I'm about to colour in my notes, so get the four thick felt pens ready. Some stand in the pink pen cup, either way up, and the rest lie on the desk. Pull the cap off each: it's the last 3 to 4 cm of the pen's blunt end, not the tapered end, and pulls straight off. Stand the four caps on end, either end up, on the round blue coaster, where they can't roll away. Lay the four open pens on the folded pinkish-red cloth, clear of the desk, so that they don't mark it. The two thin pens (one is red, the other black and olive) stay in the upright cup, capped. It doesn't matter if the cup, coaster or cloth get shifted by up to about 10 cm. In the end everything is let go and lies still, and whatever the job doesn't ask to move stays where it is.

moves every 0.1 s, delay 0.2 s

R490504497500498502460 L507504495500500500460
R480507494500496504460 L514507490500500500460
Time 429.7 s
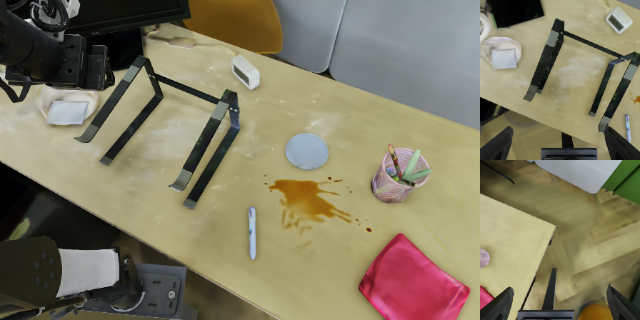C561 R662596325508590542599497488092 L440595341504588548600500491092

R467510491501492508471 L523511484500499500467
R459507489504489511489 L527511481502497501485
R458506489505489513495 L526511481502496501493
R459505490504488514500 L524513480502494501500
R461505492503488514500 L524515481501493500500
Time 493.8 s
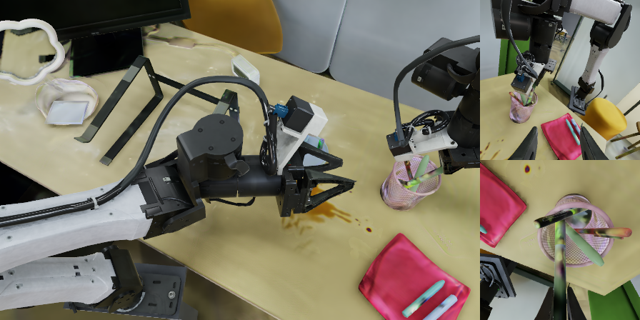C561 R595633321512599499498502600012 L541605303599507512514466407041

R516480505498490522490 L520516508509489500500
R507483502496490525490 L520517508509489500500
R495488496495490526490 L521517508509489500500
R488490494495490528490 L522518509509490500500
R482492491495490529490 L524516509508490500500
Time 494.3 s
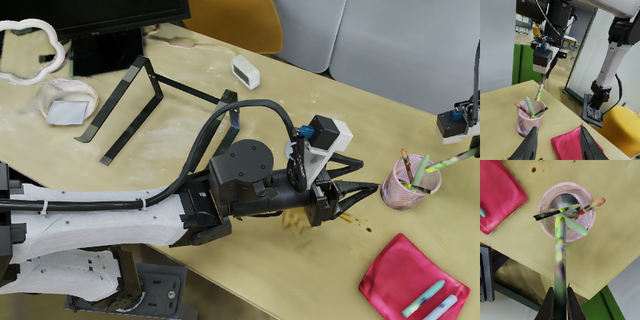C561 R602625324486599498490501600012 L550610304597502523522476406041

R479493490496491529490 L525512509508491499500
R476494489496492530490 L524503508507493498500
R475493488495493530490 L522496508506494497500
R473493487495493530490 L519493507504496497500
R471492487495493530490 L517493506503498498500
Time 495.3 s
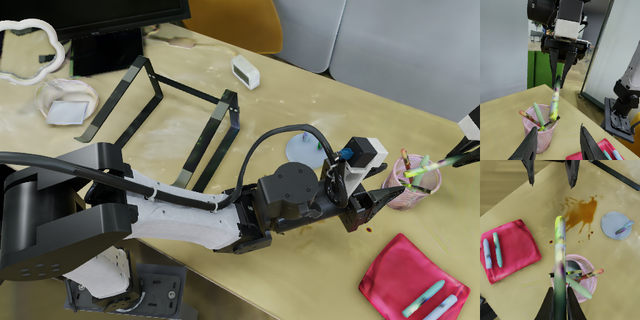C561 R587622317435574486477499597012 L561617307595501532532484406041

R485492490497498511490 L509494501
R487492491497498509490 L509496501
R488493492497499508490 L509497501
R491496494497499506490 L510496501
R494497494497499504490 L510495501
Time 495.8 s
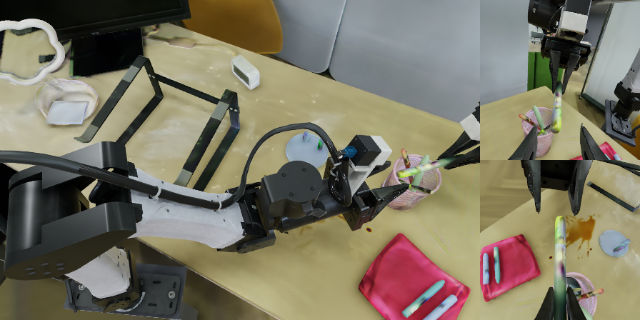C561 R582621316428567484475497597012 L562617307595500532532484406041

R496498496497500504490 L510495501
R496498496497500503490 L509496501
R497498496498500503490 L509496501
R497498496498499503490 L508496501
R497498497499499503490 L508495500
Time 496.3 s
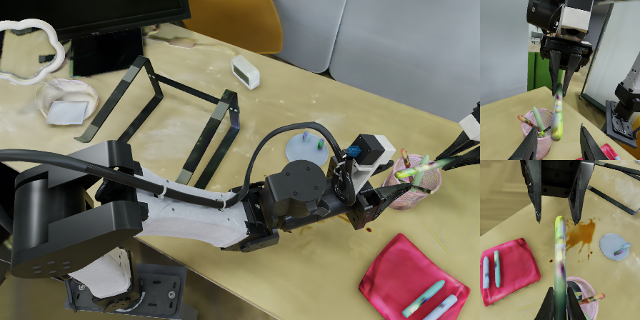C561 R582620315427566483476499597012 L563616308595500532532484406041

R498498498 L507495500
L507495500
L505498500
L503499500
hold
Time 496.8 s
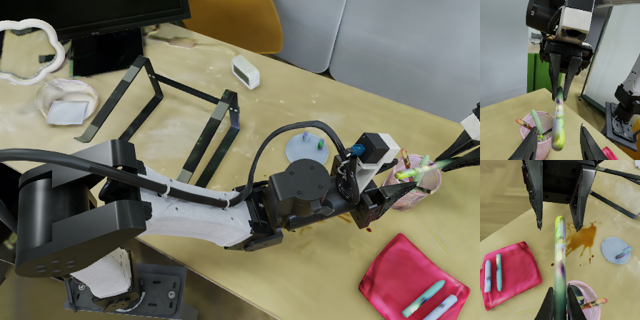C561 R581620314425564481475499597012 L565615308595499532532484406041

hold
hold
hold
hold
L500500500501500500460
L500500500500500500460
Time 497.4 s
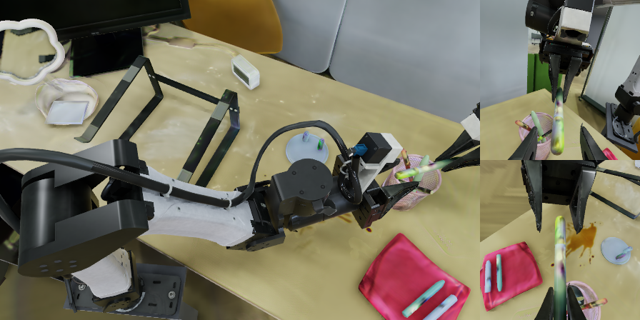C561 R581620314425564481475499597012 L565615308595499532532485406041

L500500500500500499483
L500500500500501499488
L500500500500501500488
L500500500500501500488
R503501502 L499500499
R507502503 L497500499
R511502504 L495500499
R513502505 L493500499
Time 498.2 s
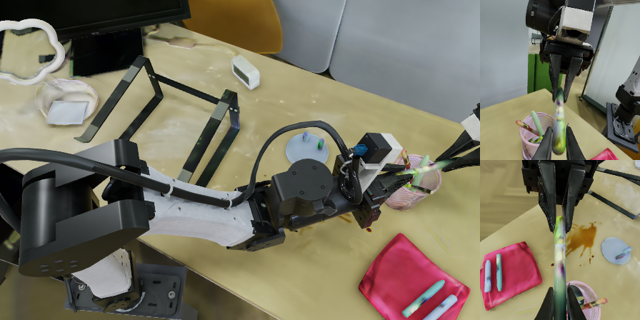C561 R581620314425564481475499597012 L565615308595499532532485406012

R517503508 L491500499
R521504511 L489500499
R524505514503501499490 L486501499
R519505514 L485501499
R513505512 L487501500
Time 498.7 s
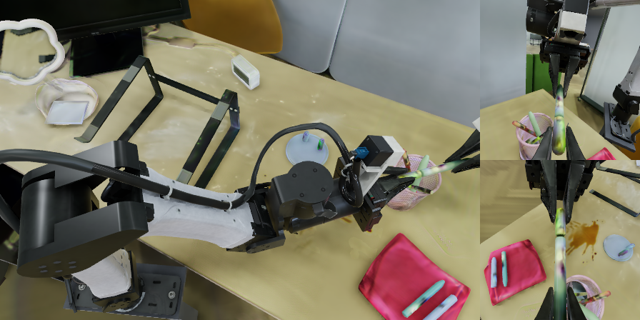C561 R587620314425563481475500597012 L565615306595498531531485406012

R511504511 L488500500
R510503511 L488498500
R511503512 L487497499
R509503512 L488498500
R509502513 L489498500
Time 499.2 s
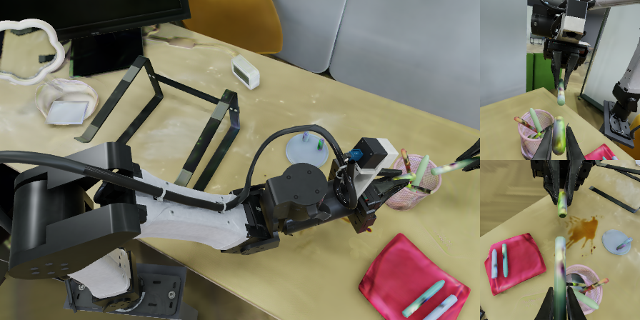C561 R590621315425563481475499597012 L563615306595499531531485406012

R510501513 L489498500
R510501513 L488498499
R508501512 L489498499
R505501511 L490498500
R504501510 L491499500
